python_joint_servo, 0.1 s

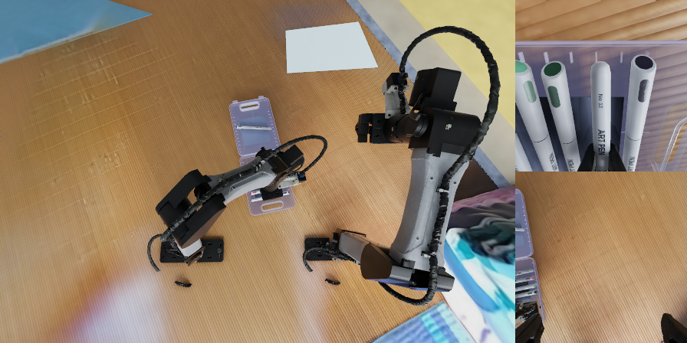R joints -12 77 98 -83 -5 -11, 279 -277 300, 47 -1 -88, 0 -100 1, 93. L joints -52 104 66 -52 -1 26, 195 -17 23, 1 0 -100, -98 -20 -1, 11. Camera -14 19 878, 30 0 -95, -1 -100 0
right.servo_j([-0.215, 1.351, 1.709, -1.447, -0.091, -0.201])
right.gripper.move(0.093)
left.servo_j([-0.909, 1.819, 1.151, -0.901, -0.011, 0.461])
left.gripper.move(0.011)

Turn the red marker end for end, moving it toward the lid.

left.servo_j([-0.864, 1.716, 1.191, -0.916, 0.002, 0.374])
left.gripper.move(0.004)
